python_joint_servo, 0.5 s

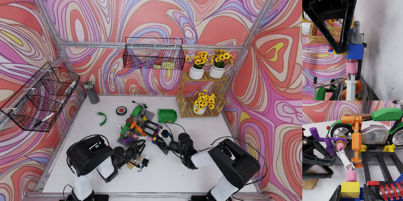R joints 32 98 23 58 -28 -9, 292 -31 93, 47 85 -25, 88 -48 2, 28. L joints -42 110 13 87 5 82, 277 44 71, 68 -71 -16, -21 1 -98, 31. Camera -90 15 818, 70 -1 -72, 0 -100 2
right.servo_j([0.554, 1.704, 0.410, 1.006, -0.495, -0.166])
right.gripper.move(0.028)
left.servo_j([-0.726, 1.915, 0.233, 1.523, 0.090, 1.439])
left.gripper.move(0.031)

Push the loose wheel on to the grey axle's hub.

right.servo_j([0.541, 1.688, 0.393, 1.005, -0.518, -0.170])
left.servo_j([-0.729, 1.910, 0.233, 1.532, 0.086, 1.439])
